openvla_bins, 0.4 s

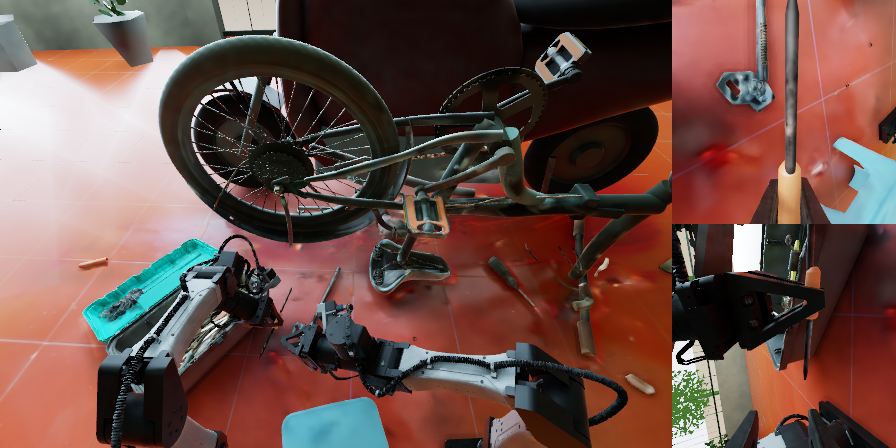R -105 272 684, -87 4 48, 37 71 60, 32. L -153 252 777, 61 53 59, 77 -21 -60, 14. Camera 887, -2 -69 -72

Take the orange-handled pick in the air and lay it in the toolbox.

147 124 111 128 129 127 86 85 116 132 135 121 149 0
